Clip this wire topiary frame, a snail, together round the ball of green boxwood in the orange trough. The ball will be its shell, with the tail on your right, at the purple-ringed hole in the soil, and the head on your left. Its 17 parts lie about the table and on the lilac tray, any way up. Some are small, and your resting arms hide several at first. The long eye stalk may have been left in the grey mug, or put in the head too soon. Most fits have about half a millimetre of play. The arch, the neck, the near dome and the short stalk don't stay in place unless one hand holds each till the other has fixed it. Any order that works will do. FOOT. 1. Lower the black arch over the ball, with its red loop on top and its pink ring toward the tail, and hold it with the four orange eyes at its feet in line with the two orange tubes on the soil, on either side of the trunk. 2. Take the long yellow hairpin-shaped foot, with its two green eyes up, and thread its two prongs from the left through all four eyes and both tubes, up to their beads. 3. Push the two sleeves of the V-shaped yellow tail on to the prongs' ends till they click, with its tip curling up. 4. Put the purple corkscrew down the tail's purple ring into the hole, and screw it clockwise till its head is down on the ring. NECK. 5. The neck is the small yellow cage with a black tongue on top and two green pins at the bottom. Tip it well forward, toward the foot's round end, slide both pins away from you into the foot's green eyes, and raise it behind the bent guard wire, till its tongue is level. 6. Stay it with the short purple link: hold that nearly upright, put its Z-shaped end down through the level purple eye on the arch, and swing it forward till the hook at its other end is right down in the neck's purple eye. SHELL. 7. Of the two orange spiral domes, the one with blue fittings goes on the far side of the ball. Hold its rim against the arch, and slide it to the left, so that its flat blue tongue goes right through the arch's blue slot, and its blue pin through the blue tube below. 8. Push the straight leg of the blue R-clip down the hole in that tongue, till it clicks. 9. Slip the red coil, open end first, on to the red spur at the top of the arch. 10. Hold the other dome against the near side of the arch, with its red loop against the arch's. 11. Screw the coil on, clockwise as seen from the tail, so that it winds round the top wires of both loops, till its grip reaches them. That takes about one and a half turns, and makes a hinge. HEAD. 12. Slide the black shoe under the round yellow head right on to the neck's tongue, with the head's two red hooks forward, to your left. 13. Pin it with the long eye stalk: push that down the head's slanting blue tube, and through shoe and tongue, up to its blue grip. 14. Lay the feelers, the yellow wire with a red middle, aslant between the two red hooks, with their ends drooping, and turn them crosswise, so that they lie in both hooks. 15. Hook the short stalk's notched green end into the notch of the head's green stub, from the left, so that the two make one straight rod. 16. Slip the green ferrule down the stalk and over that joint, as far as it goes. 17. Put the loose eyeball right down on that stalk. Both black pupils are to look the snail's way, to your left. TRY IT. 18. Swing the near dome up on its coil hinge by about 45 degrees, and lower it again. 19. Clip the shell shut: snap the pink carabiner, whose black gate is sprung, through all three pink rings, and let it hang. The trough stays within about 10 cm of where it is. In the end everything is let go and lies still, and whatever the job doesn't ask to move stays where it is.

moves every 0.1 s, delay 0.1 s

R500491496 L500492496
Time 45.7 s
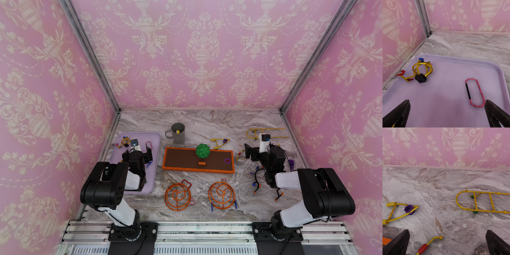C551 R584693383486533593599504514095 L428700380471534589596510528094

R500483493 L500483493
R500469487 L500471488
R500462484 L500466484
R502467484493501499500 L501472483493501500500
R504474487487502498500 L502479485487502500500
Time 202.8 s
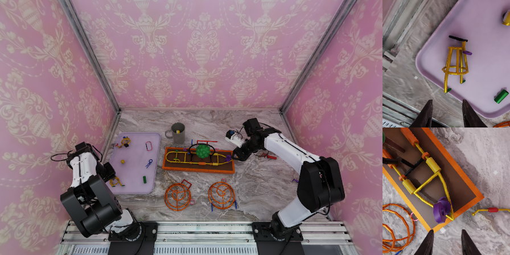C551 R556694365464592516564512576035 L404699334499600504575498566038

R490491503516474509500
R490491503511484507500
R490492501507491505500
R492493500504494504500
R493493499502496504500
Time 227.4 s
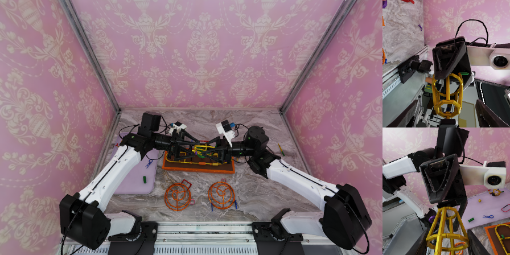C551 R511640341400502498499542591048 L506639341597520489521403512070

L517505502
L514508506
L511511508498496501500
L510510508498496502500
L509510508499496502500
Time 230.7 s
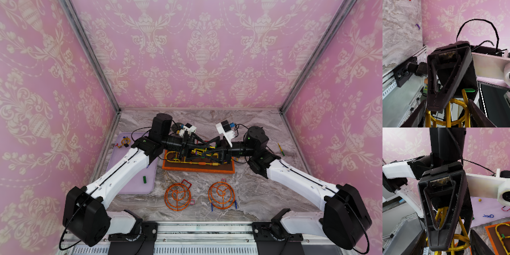C551 R511640341400502498499543590055 L515641341597519488521403512051

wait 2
R508500500
R514500501
R518501501499500500500
R514503499
R511505497497498499500
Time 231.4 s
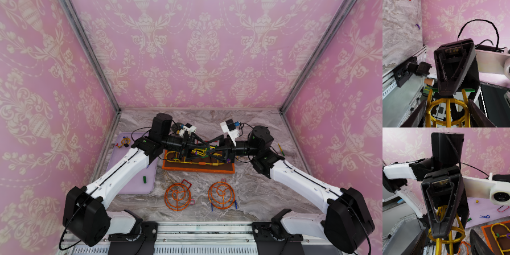C551 R515639342400501500501541591055 L515641341597519488521403512051

R509506497497498498500
R510506498497498498500
R510506498497499498500
R510507499497499498500
R509507498496499498500
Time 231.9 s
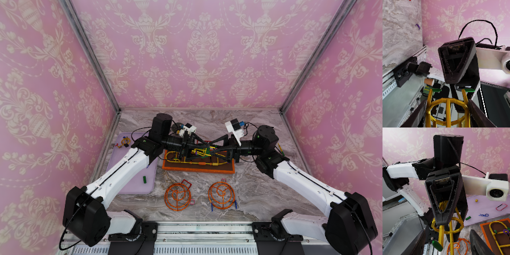C551 R519638342400501500500541591055 L515641341597519488521403512051

R506507498496498499500
R503507498496498499500
R502507499497498499500
R501505500497499499500
R501505500497499499500
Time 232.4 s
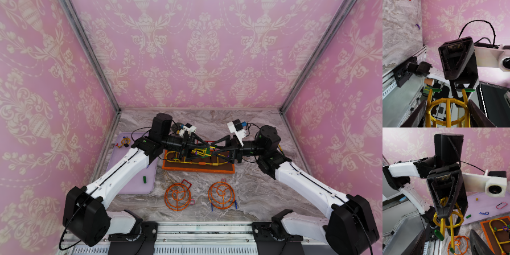C551 R521639341400501499500541591055 L515641341597519488521403512051

R501505500497499499500
R501505500497500499500
R500505501
R500504501
R500503501
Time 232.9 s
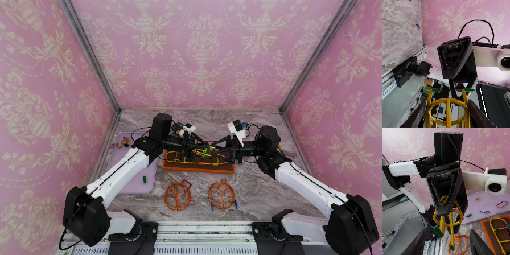C551 R521639341400502499500542591055 L515641341597519488521403512051

R500502501
hold
hold
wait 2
R514502505500502499492 L490509508494495504490
R529503510501504499492 L481518517489491508490
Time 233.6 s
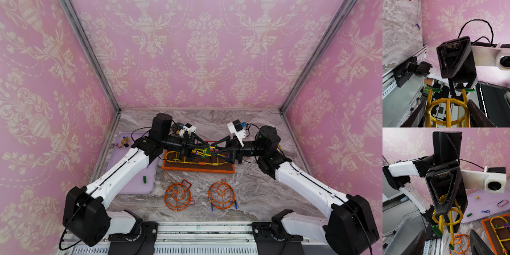C551 R522640342400502499500543590053 L515641341597519488521403513051

R537513531502514495494 L465533524479484513490
R535519546506521492500 L454543527472480517490
R535528555507526487500 L446546520467479518490
R537534563508529483500 L443547511463479518490
R545537563508530479500 L446545507461480517490
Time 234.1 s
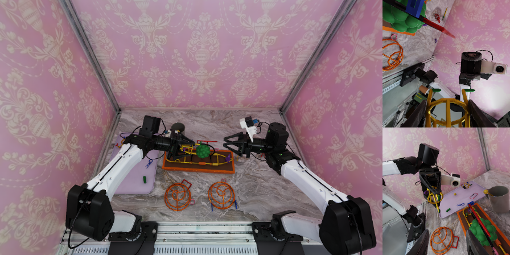C551 R536648357403511523525543586046 L499655352594534503529417547051

R550539560507529475500 L450544506459481516490
R557542552506527472500 L457550512458481514490
R561544546504525469500 L461556517457481513490
R566547535501521467500 L463561517456481512490
R569548529499519465500 L462561517456480511490
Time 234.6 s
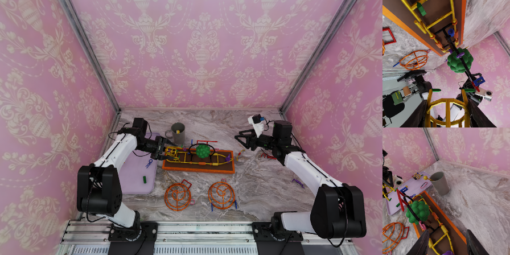C551 R558666378426537556566528570046 L481676360584554505522457587051

R572548518496515464495 L471555510462483509490
R573548510493513463495 L481549505468486507490
R574546499489509463500 L499534502479492505490
R575545491486506463500 L511524505488496503490
R574543480482502464500 L511511504494498501490
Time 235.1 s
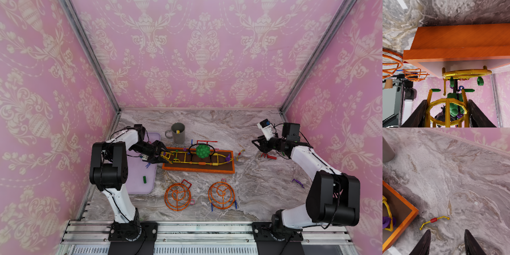C551 R584684383457565563585506552042 L472697365578562497508495600051

R574542471478499465500 L508504502496499500490
R571538460474495467500 L502502499496498500490
R569535453471493469500 L501501498495498500490
R564530443467489473500 L501501496495499500490
R561526436464486476500 L500501495494499500490
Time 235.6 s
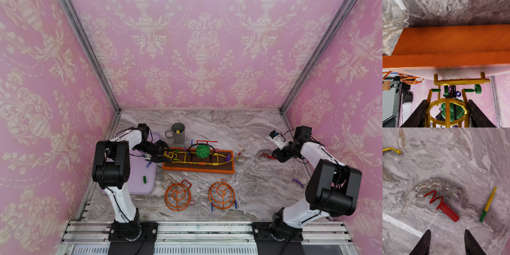C551 R615702370493592538585485551042 L475700367577563497507496600051

R553519432463484481500 L500501495495499500490
R547514430462482485500 L500500495496499500490
R535507440467483490500 L500499497
R525502449471484494500 L500499498
R513499467480487497500
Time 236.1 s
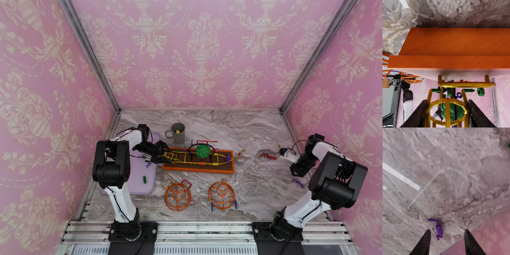C551 R636710348511599499575492566042 L475700366577563495506500600051

R505497481487491499500
R501497490492494500500
R500496494495496501500
R499497495496497501500
R499497495496497501500
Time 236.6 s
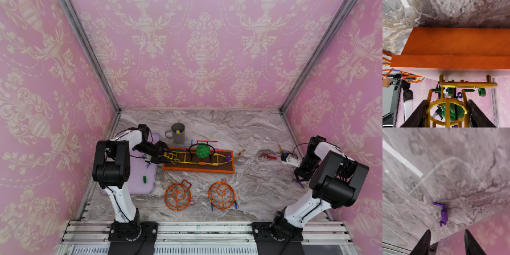C551 R638710343513599490570498572042 L475700366577563495506501600051

R499498496497498501500
R499499497
hold
hold
hold
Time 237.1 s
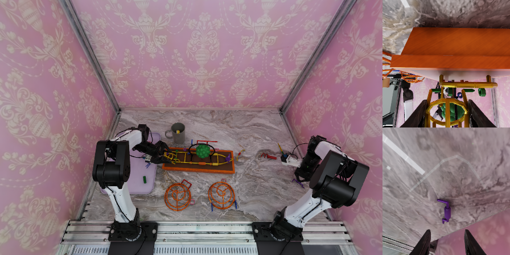C551 R638709341513598487568501573042 L475700366577563495506501600051

hold
hold
R502508501501500499491
R503515500502500498491
R503520500502500498495
R502521498502500498500
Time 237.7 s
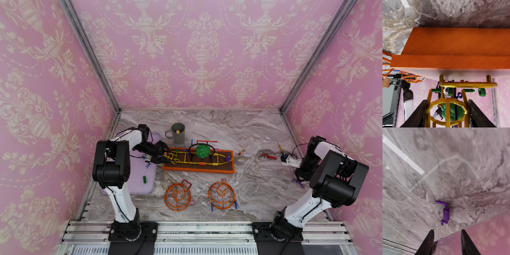C551 R638711341513598487568500573034 L475700366577563495506501600051

R503517500503500498500
R504514501503500498500
R504513501502500498500
R503513501
R501514499
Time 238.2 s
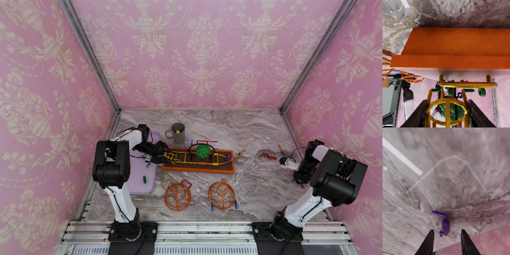C551 R639716341514598489568499573034 L475700366577563495506501600051

R501512499
R501509499
R501506499
R500505498
R499505497
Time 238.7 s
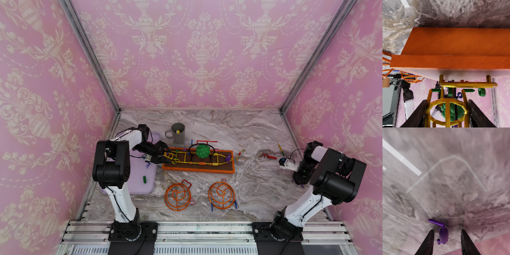C551 R639718342515598489568498573034 L475700366577563495506500600051

R499505497
R499504497
R500503498
hold
hold
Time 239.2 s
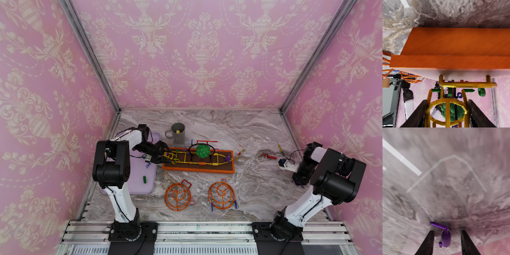C551 R639720341515598489568498573034 L475700366577563495506500600051

hold
hold
R500500500501500500467
R500500500501500500467
R500500500501500500487
R498500498500500501490
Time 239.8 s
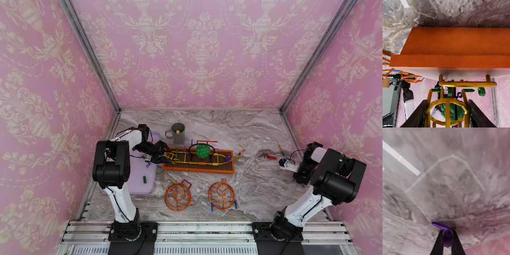C551 R640720341516598490568496573010 L475700366577563495506500600051

R498500498500500501490
R498500498500500501490
R497491498
R497481497
R497474497
R498467501
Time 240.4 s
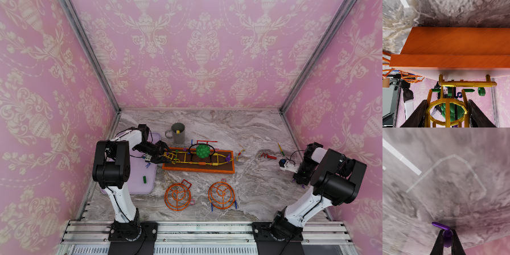C551 R639719340515598488568498573010 L475700366577563495506500600051

R501473505
R501481506
R500488504
R501490505
R502490506
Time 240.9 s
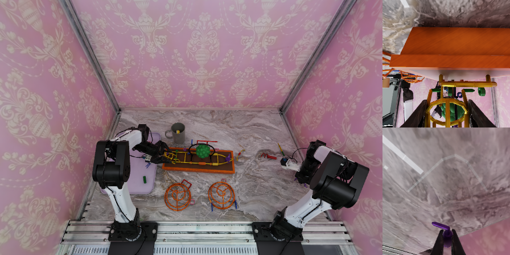C551 R638714339514598488568499573010 L475700366577563495506500600051

R502490507
R502491507
R501493505
R500496503
hold
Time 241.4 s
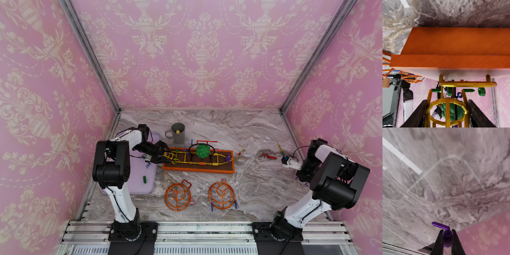C551 R639711340515598489568497573010 L475700366577563495506500600051

hold
hold
R485502503499500500490
R471503505
R473503504
R468505499
